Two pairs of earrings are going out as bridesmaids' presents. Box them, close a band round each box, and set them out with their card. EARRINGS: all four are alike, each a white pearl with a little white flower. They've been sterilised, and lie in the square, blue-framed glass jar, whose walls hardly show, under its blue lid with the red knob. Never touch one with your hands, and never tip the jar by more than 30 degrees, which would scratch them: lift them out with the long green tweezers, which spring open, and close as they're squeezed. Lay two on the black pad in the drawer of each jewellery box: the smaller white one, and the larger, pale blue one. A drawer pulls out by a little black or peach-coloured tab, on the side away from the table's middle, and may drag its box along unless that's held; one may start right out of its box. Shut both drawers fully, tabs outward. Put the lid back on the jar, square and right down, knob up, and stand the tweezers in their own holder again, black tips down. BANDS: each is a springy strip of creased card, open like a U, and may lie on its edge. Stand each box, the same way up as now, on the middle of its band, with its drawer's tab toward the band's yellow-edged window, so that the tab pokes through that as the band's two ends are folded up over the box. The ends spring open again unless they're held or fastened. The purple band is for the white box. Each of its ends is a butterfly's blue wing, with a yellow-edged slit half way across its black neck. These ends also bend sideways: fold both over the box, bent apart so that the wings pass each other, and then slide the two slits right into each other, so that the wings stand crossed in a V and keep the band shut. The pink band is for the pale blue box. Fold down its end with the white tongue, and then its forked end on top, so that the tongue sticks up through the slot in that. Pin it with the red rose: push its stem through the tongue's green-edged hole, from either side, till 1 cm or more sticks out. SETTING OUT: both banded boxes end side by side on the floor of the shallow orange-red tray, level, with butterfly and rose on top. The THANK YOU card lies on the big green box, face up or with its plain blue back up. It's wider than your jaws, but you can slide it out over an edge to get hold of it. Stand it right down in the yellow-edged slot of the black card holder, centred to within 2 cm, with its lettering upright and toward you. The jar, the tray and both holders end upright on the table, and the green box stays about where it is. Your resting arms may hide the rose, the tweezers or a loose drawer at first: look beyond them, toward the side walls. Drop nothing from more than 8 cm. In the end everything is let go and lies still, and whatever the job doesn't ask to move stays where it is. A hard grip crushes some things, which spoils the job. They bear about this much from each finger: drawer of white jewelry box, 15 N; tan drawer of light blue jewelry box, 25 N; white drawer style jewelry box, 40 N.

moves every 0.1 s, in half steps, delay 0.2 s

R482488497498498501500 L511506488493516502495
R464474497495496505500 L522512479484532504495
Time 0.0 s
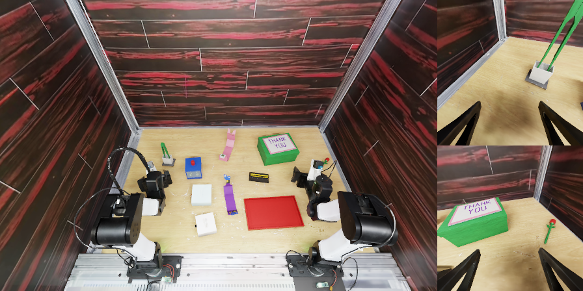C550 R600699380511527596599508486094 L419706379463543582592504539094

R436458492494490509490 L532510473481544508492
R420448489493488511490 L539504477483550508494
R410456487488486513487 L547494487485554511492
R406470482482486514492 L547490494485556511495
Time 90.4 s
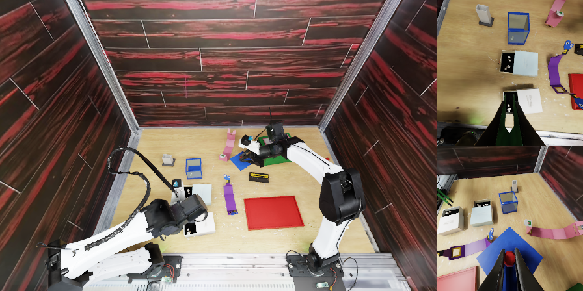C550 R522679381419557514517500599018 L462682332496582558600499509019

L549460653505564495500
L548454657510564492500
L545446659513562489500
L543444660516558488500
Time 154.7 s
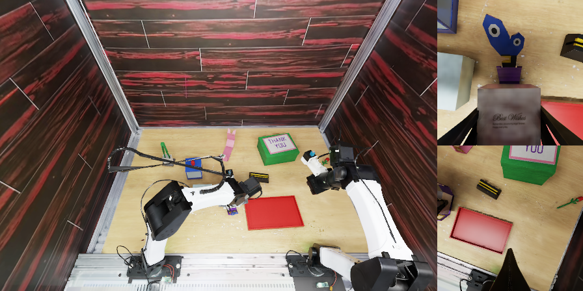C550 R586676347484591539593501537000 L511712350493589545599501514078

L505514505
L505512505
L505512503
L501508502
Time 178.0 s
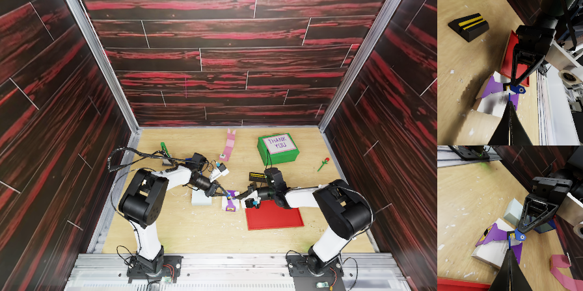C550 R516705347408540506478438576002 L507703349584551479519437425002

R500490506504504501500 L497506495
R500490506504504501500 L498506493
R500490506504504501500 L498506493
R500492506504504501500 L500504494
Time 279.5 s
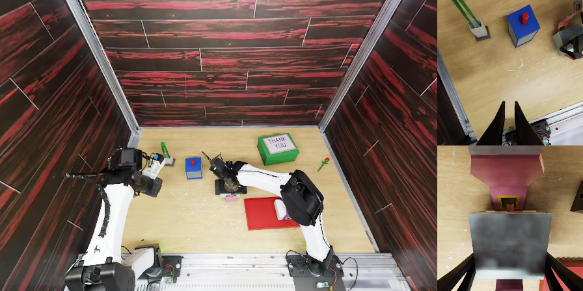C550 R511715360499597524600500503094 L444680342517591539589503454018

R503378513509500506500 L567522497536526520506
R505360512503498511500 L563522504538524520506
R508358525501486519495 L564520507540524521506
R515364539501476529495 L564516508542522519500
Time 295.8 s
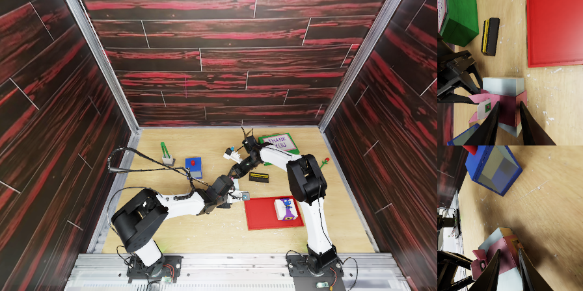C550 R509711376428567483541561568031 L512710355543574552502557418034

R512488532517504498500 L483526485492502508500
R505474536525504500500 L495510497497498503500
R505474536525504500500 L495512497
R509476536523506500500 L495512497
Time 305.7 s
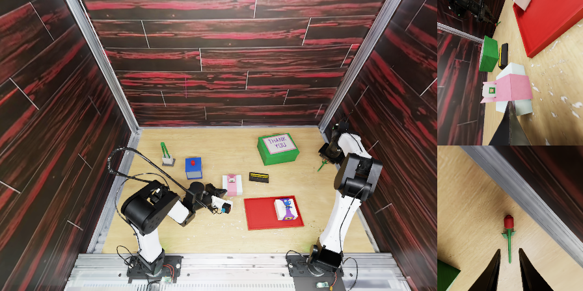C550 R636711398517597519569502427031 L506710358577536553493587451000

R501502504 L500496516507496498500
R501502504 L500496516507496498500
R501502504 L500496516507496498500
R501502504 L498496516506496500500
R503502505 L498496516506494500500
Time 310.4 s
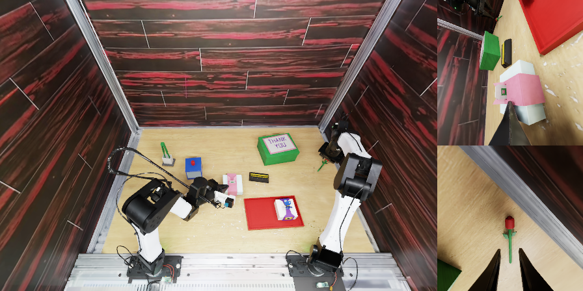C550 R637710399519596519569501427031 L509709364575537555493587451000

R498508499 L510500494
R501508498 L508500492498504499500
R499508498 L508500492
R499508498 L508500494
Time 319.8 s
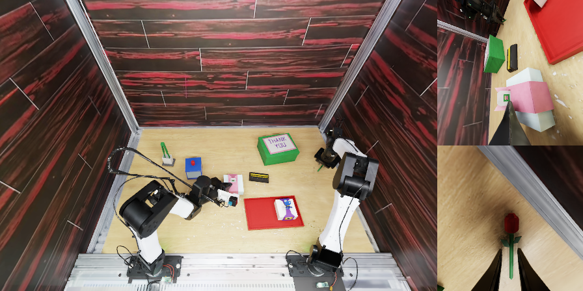C550 R635720398518597518570500429025 L512706363575537555493587451000

R501498504502500499494 L488534489497500505500
R502498507502500499494 L487536488495500505500
R502498507502500499494 L487542486494500507500
R504498507502500499494 L489536487495500505500
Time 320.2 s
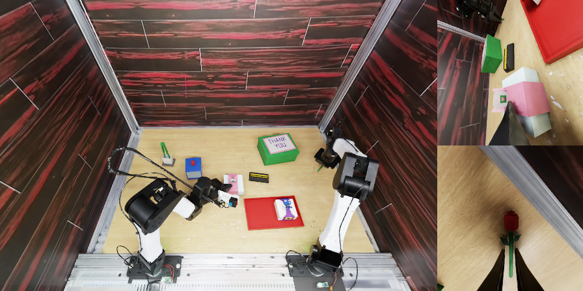C550 R634720397518597518570500429016 L513708363575537555493587451000

R504498507502500499495 L489534485494500507500
R504500507502500499495 L494518492497500503500
R506498510503500497495 L499504498499500502500
R506498510503500497495 L496506499
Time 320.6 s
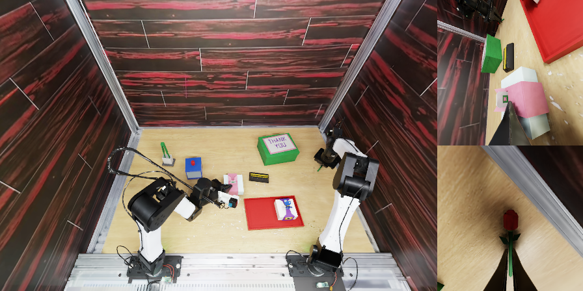C550 R634720397517597518570501429006 L513708364575535556494588452000

R506498510503500497495 L499506498
R508498508 L499506498
R508498508503500497507 L499506498
R508498510 L496506499
R506498510 L497506497
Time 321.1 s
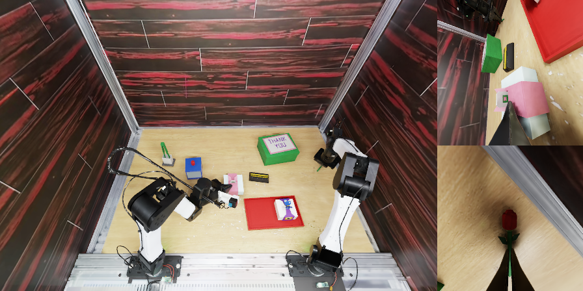C550 R634720397517597518570501429005 L513708364575535556494588452000

R506498510 L499506498
R506498510 L499506498
R506498510 L499506498
R508498510 L499506498
R508498508 L499506498
R506498508 L499506498
R506500508 L499506498
R504500507 L499506498
R507500506 L499506498
R507500506 L499506498
R507500506 L499506498
R504500507 L499506498
R504500507 L499506498
R507500506 L498506499
R507500506 L498506499
R507500506 L499504498
R504500507 L499500498
R504500507
R505500505
R507500506
R507500506
R505500505
R504500507
R504500507
R507500506
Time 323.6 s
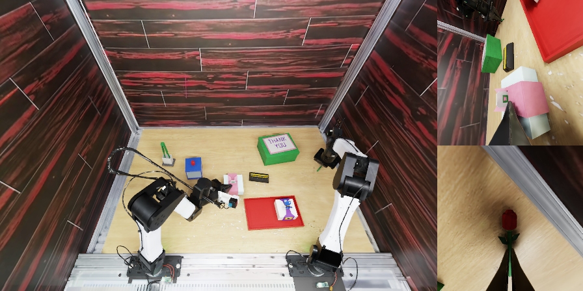C550 R634720397517597517570501429005 L513708364575536556494588452000

R507500506
R507500506
R504500507
R504500507
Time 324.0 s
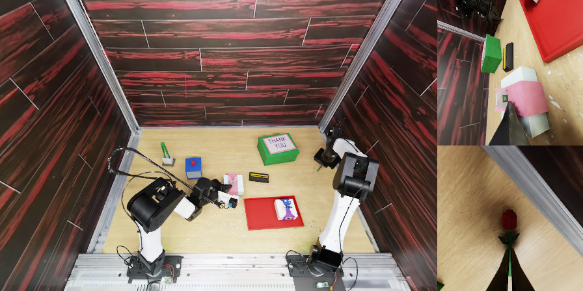C550 R634720397517597517570501429005 L512708363575536555493588452000

R504500507
R501466502
R500434500
R467406502505494503500
R436386508511488505500
R405372508515482506500
R380368510516478508500
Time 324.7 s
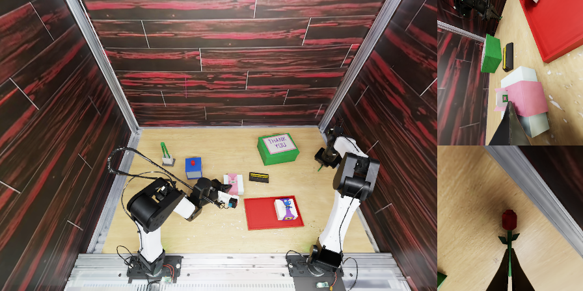C550 R632714394515598514571499429005 L512709363575536555493588452000

R367390502512476509500
R364416491507476512500
R361440493510476511500
R360452497513474512500
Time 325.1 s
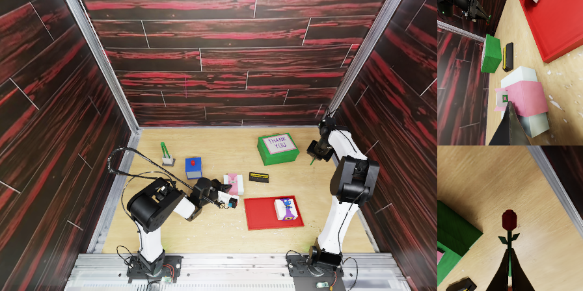C550 R611699395509598520580504440005 L512709363575536555493588452000

R354466497513474512500
R353472501515474512500
R354476505515474512500
R354478505517476513500
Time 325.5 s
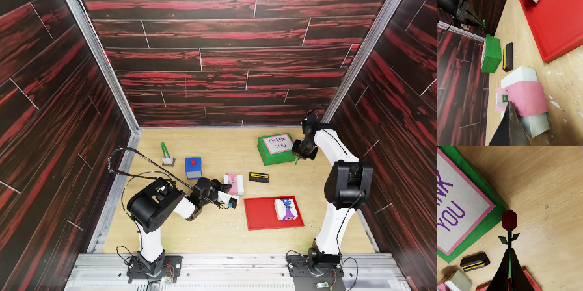C550 R589696392502598522588508454005 L512709363575536555493588452000

R354482513517476515500
R351486517517476515500
R348484518517476515500
R348484518516476517500
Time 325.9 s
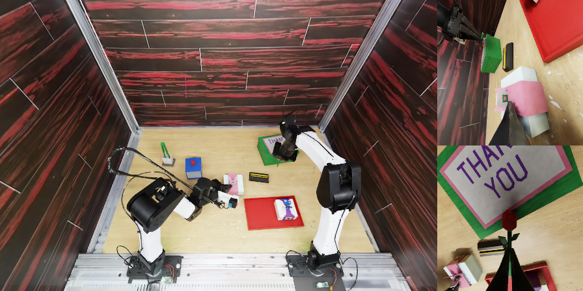C550 R565696391495597524594513469005 L512708363575536555493588452000

R346490520514476516500
R346498520514474516500
R345508515512474516500
R346514513512474516500
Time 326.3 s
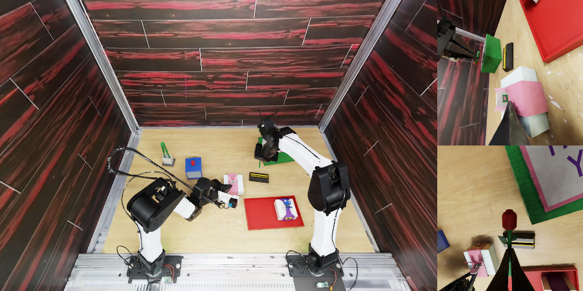C550 R539696390485595526597519486005 L512708363575536555493588452000

R355518516512478516500
R365522516512480516500
R406534519511486513500
R439546519511492513500
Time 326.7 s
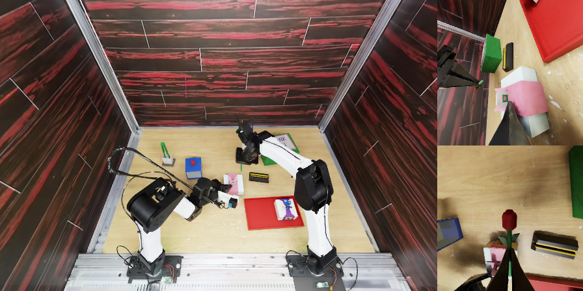C550 R520701389479594526598522498005 L512708363575536555493588452000

R471532515512498509500
R486522505515502506500
R489508495515502506500
R486492490514502508500
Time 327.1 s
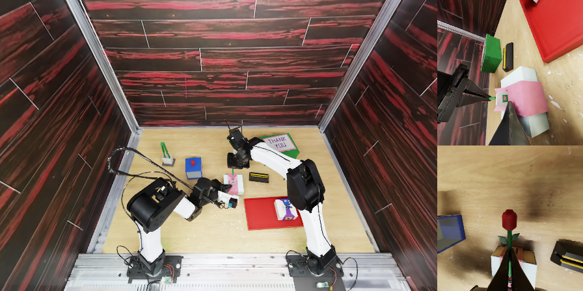C550 R515709387477594526597523502006 L512708363575536555493588452000

R484484492513500507500
R485486496509500506500
R487486503507500504500
R487486503507500504500
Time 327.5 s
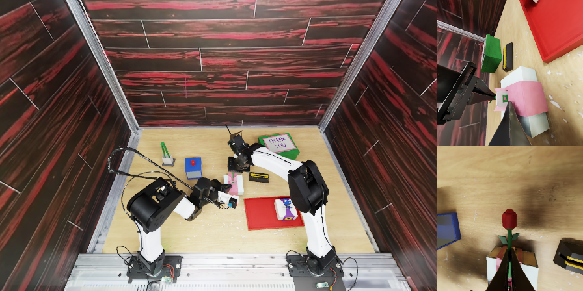C550 R515709386476592529597525502006 L512709363575536555493588452000

R487486503507500504500
R487486503507500504500
R487486503507500506500
R487486503507500506500
R487486503507500506500
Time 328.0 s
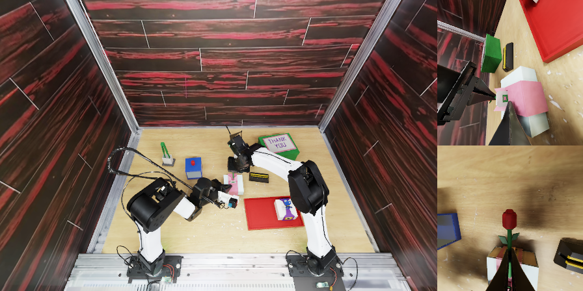C550 R515709386476592530597525502006 L512709363575536555493588452000

R487486503505498503500
R487486503505498503500
R487486503505498503500
R487486503505500503500
R487486503505500503500
R487486503505498505500
R487486503505498505500
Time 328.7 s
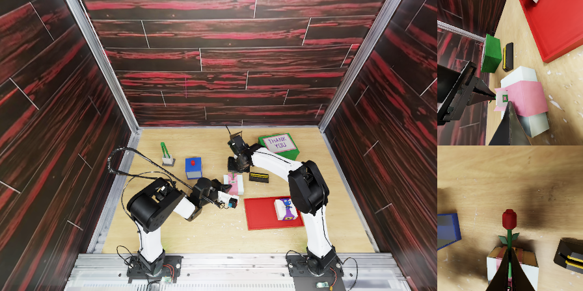C550 R515709386476592530597524501006 L512709363575536555493588452000

R487486503505498505500
R487486503505498505500
R487486503505498505500
R487486503505498505500
R489486503505500505500
R493488504505500505500
R497488505
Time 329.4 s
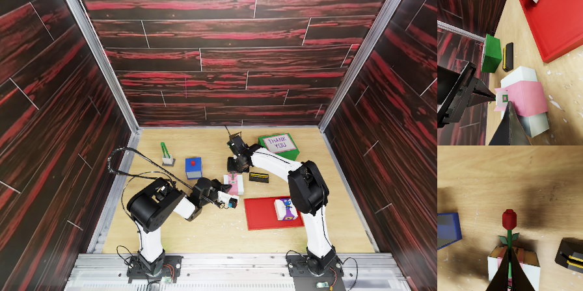C550 R514709385476592531597525502006 L512709363575536555493588452000

R498488506
R498488506
R498488506
R499488504
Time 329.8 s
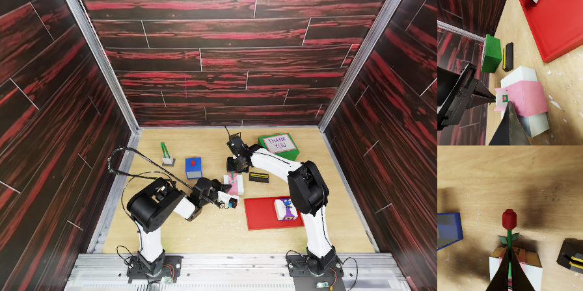C550 R514709386475592531597525503006 L512709363575536555493588452000

R499490504
R501484498
R502478494503498503500
R503478490
R501480488
R499488487
R497494487
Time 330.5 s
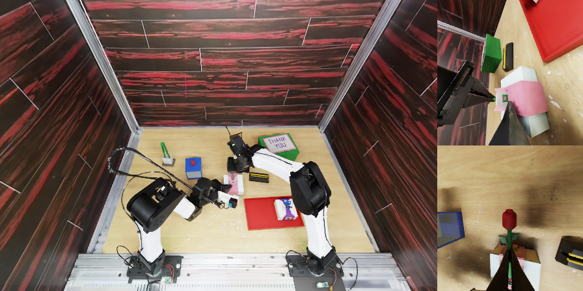C550 R515707384474591532597526503006 L512709363575536555493588452000

R497496487
R497494487
R498492493
R498488499
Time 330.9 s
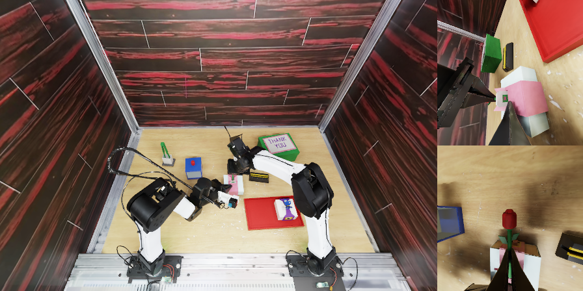C550 R514708381474592531597526504006 L512709363575536555493588452000

R497492503
R499496502
hold
R499496502
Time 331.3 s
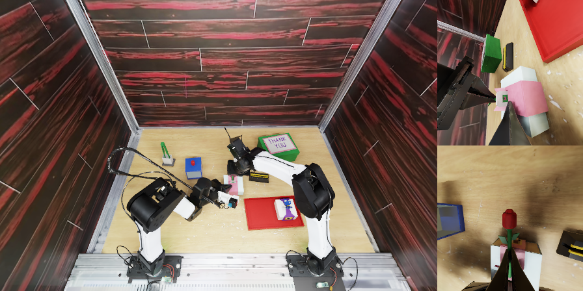C550 R514708381474591531596526504005 L512709363575536555493588452000

R499492504
R497490503
R499492504
R499492504
R499492504
R499492502
R499492502
R499492502
R499492502
R499490504
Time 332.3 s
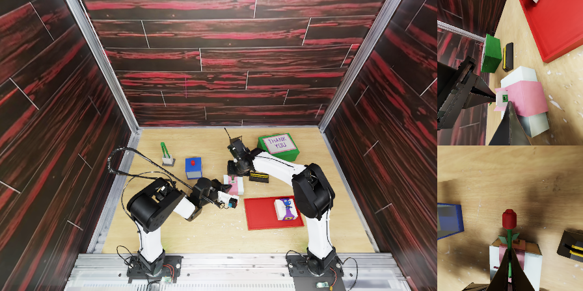C550 R514708380474591531596526504005 L512709363575536555493588452000

R499492504
R499494504
R499494502
R499488502498500499500 L489530487492500508500
R500484500 L477562471481500516500
R500484500 L470582465474500522500
R499484502 L465604460466498528500
